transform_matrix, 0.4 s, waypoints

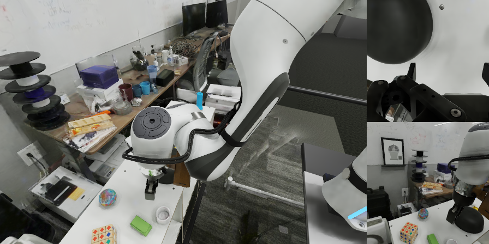R 589 215 104, 22 -19 -96, -34 90 -26, 88. Camera 356 477 633, 33 -70 -63, -90 -43 0
matrix: -0.913 -0.343 0.222 0.589 -0.385 0.904 -0.187 0.215 -0.137 -0.256 -0.957 0.104; gripper: 0.088

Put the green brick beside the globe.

matrix: -0.997 0.079 -0.006 0.578 0.079 0.997 -0.003 0.330 0.006 -0.003 -1.000 0.066
